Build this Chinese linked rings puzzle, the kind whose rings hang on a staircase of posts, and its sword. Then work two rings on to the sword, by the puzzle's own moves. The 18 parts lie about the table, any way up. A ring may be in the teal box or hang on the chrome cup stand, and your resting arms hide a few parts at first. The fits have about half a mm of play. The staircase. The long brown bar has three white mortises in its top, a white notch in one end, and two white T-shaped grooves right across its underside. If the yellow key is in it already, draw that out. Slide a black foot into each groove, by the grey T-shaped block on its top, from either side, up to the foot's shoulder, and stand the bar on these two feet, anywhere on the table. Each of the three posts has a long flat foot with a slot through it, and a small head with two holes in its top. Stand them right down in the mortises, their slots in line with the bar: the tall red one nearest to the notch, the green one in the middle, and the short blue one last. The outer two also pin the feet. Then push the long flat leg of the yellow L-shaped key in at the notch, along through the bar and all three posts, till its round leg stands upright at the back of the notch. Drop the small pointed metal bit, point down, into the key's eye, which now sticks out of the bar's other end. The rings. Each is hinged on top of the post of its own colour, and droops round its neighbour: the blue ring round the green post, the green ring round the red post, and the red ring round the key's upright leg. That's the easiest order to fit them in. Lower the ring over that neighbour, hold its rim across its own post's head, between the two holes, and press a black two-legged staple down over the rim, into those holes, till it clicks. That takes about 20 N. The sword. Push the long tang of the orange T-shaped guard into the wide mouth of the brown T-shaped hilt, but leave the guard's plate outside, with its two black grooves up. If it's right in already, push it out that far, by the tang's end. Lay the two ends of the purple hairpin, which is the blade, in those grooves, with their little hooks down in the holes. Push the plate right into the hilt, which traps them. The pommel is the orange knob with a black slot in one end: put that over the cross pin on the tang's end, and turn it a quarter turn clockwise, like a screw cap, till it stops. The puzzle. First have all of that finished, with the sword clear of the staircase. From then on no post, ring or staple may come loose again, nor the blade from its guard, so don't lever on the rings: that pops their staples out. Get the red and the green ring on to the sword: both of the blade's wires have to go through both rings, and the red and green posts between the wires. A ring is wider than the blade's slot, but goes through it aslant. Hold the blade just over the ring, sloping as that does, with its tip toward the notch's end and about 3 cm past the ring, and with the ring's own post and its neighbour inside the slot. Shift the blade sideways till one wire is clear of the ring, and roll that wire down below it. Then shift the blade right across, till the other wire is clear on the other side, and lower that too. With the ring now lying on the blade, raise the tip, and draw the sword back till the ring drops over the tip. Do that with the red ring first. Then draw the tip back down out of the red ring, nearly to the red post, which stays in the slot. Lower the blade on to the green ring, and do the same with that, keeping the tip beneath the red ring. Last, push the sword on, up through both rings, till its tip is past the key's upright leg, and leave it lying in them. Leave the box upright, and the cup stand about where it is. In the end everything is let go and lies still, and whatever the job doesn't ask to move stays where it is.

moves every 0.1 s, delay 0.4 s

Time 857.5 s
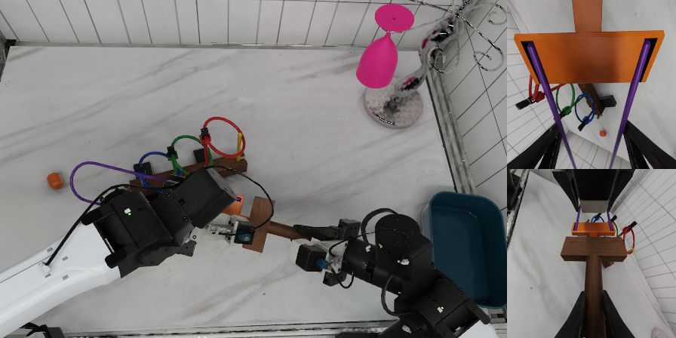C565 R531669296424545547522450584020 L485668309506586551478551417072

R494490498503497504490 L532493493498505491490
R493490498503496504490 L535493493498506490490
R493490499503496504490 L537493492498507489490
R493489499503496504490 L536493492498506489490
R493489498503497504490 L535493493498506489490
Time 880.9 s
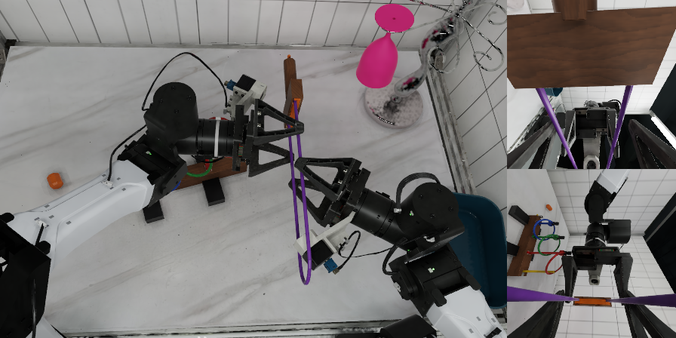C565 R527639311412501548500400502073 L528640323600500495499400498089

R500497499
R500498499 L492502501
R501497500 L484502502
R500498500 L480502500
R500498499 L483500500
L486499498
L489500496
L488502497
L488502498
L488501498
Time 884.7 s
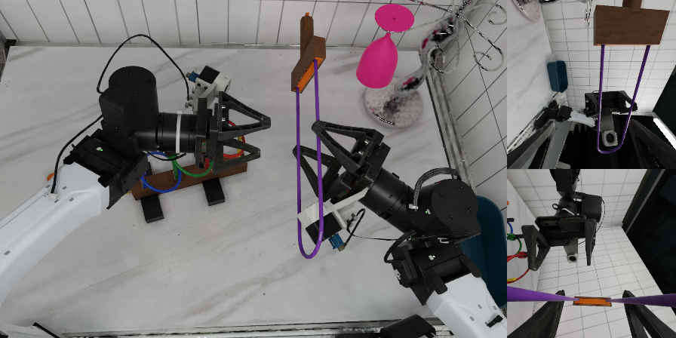C565 R528621316418479553523403498072 L514634321600508500508400497089

R510448503501499521490 L491491501501494509500
R511448502500497523490 L490492501501494510500
R513447501499496524490 L489493501501493512500
R511455502499496520490 L492495502501494510500
R512454500499495522490 L489494501502493511500
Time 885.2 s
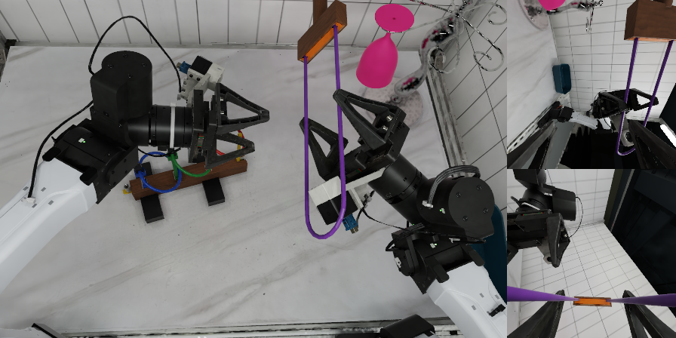C565 R530605318424462553543410497073 L512629321599515505515401496089

R513453499497493524490 L487495499501493512500
R514451500496490526490 L485491500502492514493
R515450499495488527490 L483489499503492515493
R515453499495486526490 L480492498503491517491
R514457499494484526490 L477496498501490518495
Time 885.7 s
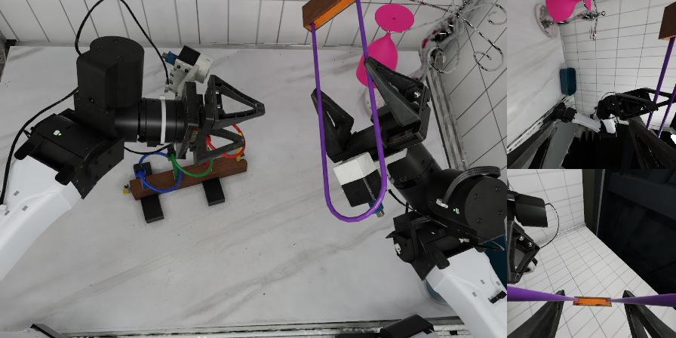C565 R532591318432446550563422501073 L509624320596525511525403496089

R513462500493483525490 L472502498501488521492
R512466502492481524490 L468505499501487523494
R511469503491480522490 L462512501501486526490
R510471505490479521490 L458518502501485528493
R509474507489479520490 L453528505500485529490
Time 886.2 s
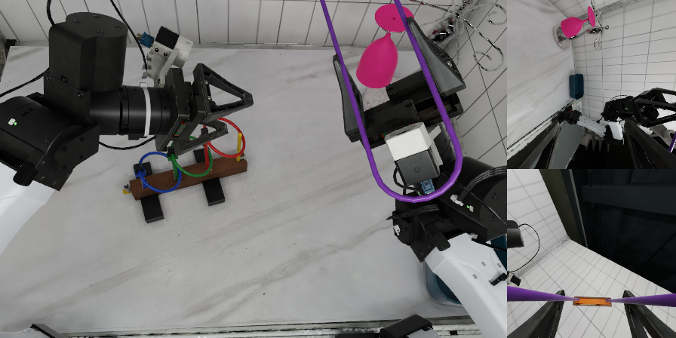C565 R535575317443430542581443515073 L503616320590537523539408494077

R507477509488478519490 L451536506500485529494
R505484510490484514490 L461531504499489523500
R503488512490485512490 L462530502501490521493
R503490514489485511490 L461532502501491520493
R502490514489485510490 L461533503501491520500
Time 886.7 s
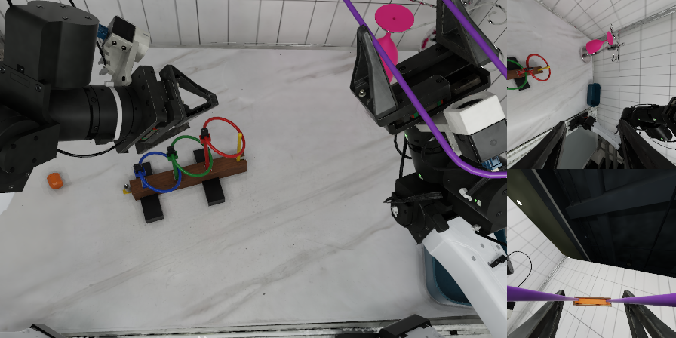C565 R538564316452420535586466539073 L489616320573557539562421499062

R501491516489484510490 L461534506501491519494
R500492516489484509490 L462536507502492519494
R500492517488484509490 L461538507502492519500
R499495516489488507490 L472525507503494514500
R499496517489488506490 L473523509504494513495
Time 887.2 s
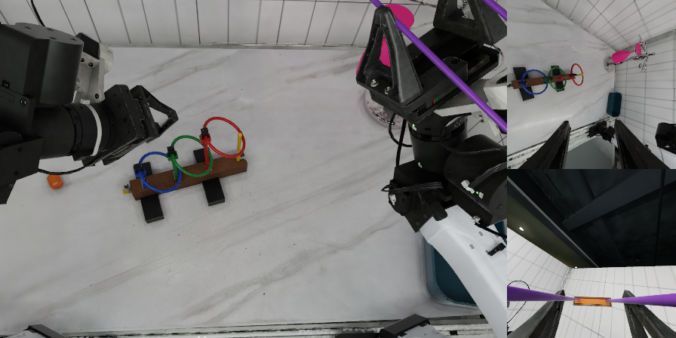C565 R539559316457416532580480557073 L475625320553570548576436508053

R498496519488487506490 L472525511504494513495
R497496522487485507490 L466532511504493515500
R497498521488489505490 L474523510503495512500
R496499522487488505490 L475523510504496512500
R495500523487487505490 L473524511504496512500
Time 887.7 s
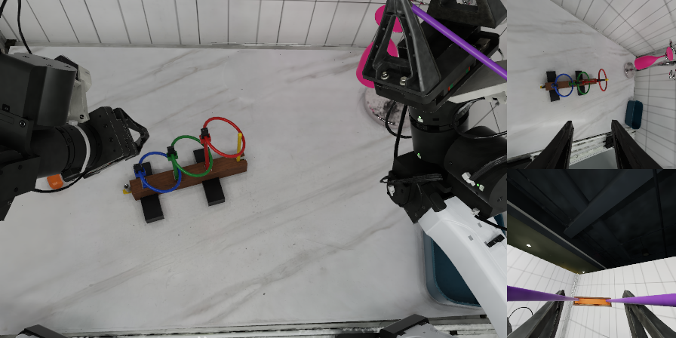C565 R539556317459414530571491570073 L463637320537577552585449515046

R494499525486485505490 L468533510503495513500
R495501525487489504490 L475524509503496511500
R494502526486488503490 L476523510503496511495
R494502526485488503490 L475524511504496512495
R493501527484486504490 L469531510503495513500
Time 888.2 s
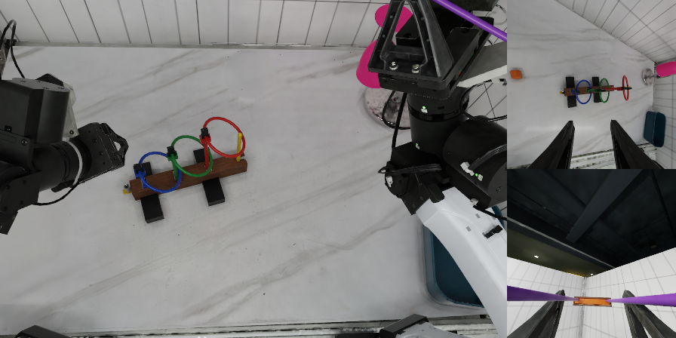C565 R539553319460413529559500581073 L452648321523580556589459521045

R493503525486489503490 L475523508502496511500
R492505528485489503490 L475522510503497511500
R491505529484488502490 L474523511504497511500
R491505531482486503490 L469532510503495512500
R492505527485489502490 L476524508502496511500
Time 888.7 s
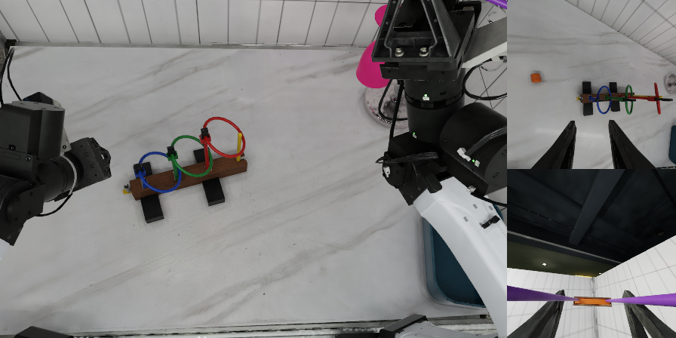C565 R537552322459414531546510588073 L442660323511581558591469527040

R491506528484488502490 L477522510503497511500
R490507529484488502490 L475522511504497511500
R489508531482486502490 L469531510503495512500
R490508528485489501490 L476523508502496510500
R489510528484489500490 L476522510503497510500
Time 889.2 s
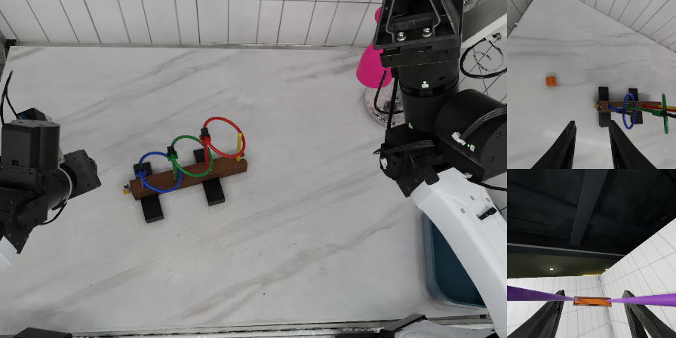C565 R536552325458416534533521592073 L433671324501581559592477531040

R489510529483489500490 L475524512503497511500
R487511530482487500490 L469535511502495512500
R489510527485490500490 L477528508500497510500
R487513530483488499490 L476526510501497510500
R485516534480486499490 L474524512502496511500
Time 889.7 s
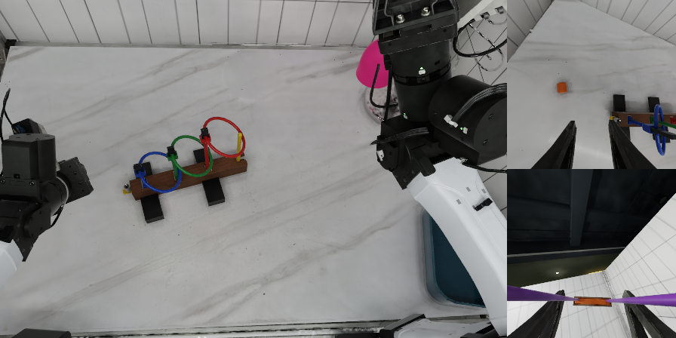C565 R533553330456419539520533592073 L425681325491578562592483535040

R486515531482488499490 L476524509501496510500
R485519534479487499490 L475529508500496511500
R484522537477486499490 L473529509502496511500
R487518532480489499490 L477523509502497510500
R486523534478488498490 L485513506501498507500
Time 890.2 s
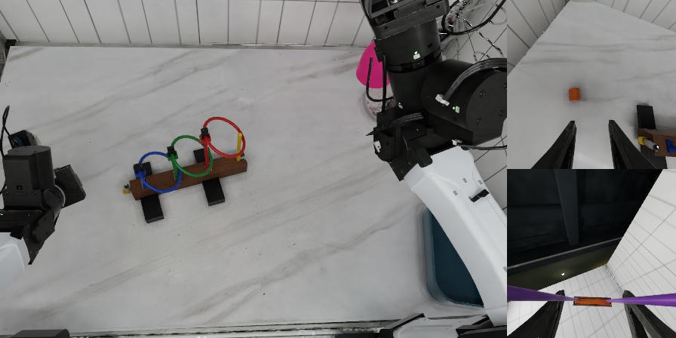C565 R530555336451424543507546588073 L416692327481576562591491540040

R484527535476488498490 L492500507502499506500
R483531538473487498490 L495498505501499505500
R483537541471487497490 L495502502499499504500
R483543542470487496490 L496504500497499503500
R484546541469488495490 L497505499497500503500
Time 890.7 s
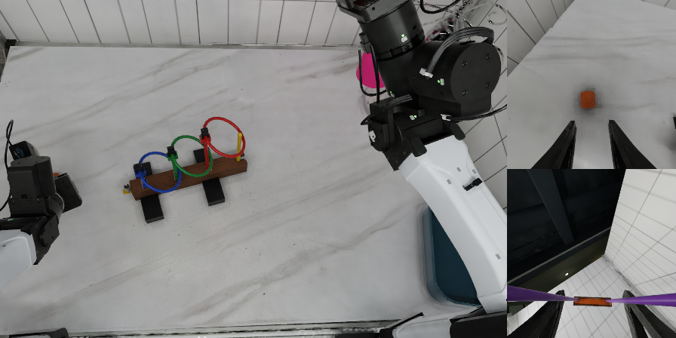C565 R525561344444434550495563577073 L409701328473574562590497543040

R486548537470489495490 L498504499497500502500
R487548533470490494490
R492536524478493496490
R493536522478493495490
R494538521478493495490
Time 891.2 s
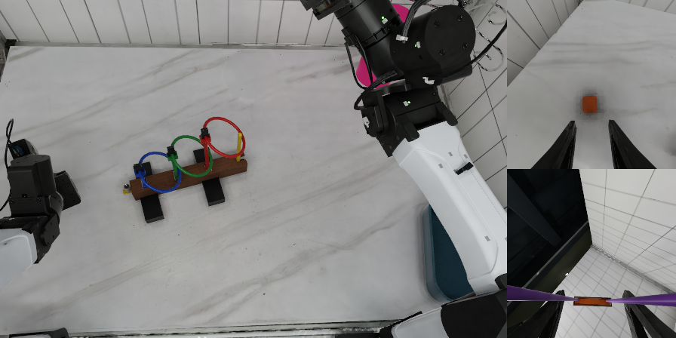C565 R518573355433454559489584553073 L408701329470573562590500544040

R496531518482494495490
R496538517481494494490
R496543516479494493490
R497536514482495494490
R498540512481494494490
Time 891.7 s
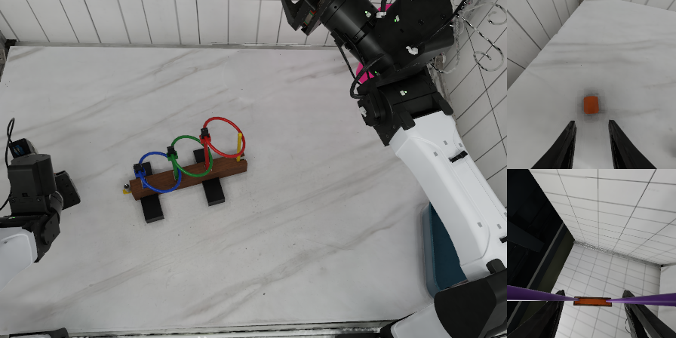C565 R514587362425476562491596527073 L407701329469573561590501544040

R499543511481493493490
R500538509483494494490
R501541507483493493490
R501544504482492492490
R502538502485492492490
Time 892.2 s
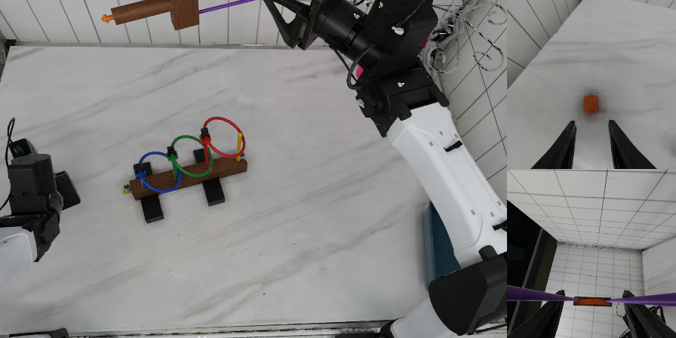C565 R513600366421495561499600506073 L407701329470573561590501544040

R503541499485491492490
R504544496484490491490
R504540495485490492490
R506542492485488492490
R507544488485486492490
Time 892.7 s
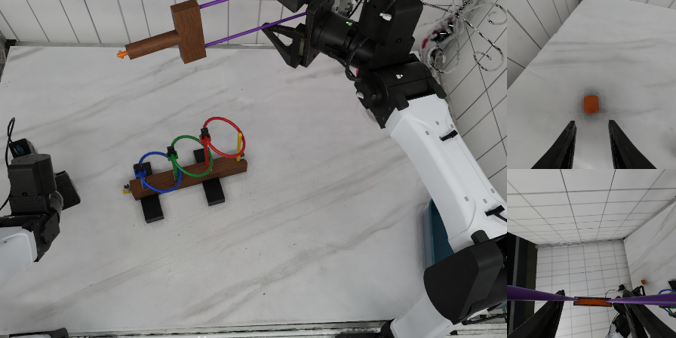C565 R513615367417515554508599485073 L407701329470573561590501544040

R507539486486486493490
R508539482486485495490
R508537478487483496490
R508534477488483497490
R506526482490486499490
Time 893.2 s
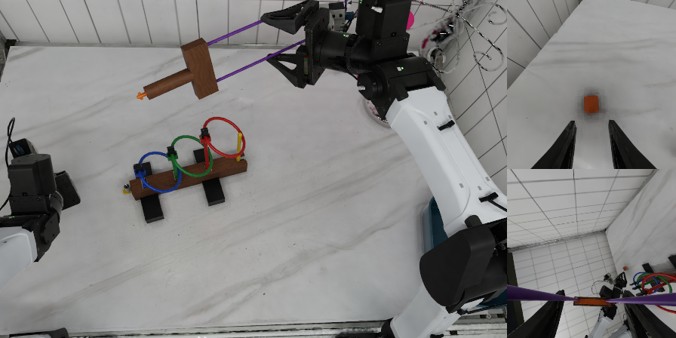C565 R515630365415532541521593470072 L407701329470573561590501544040

R506520482492487501490
R505514482493487502490
R506511482494487503490
R505511484494489504490
R505510485493490504490
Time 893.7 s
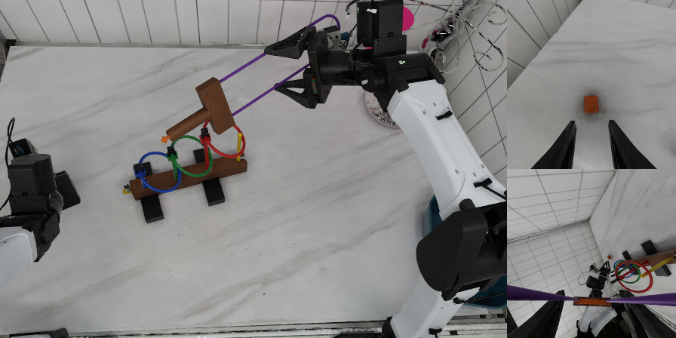C565 R519642361413543525533587463072 L407701329470573561590501544040

R504509485493491504490
R503510486492491504490
R504509487492491505490
R504507488493492505490
R503503489493493505490
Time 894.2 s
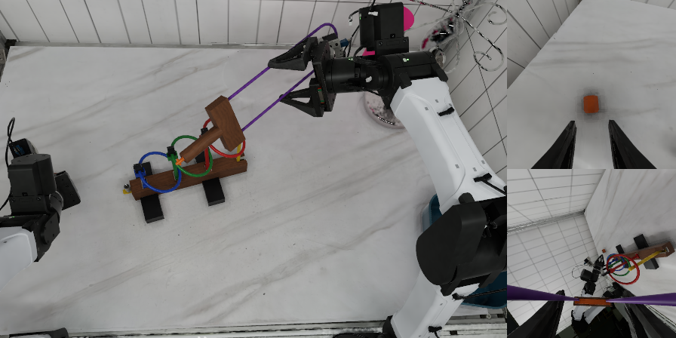C565 R521646357412544517537586466072 L407701329470573561590501544040

R501500491494495505490
R500498492494495506490
R500498493494496506490
R500498493494496506490
R500499494493497505490
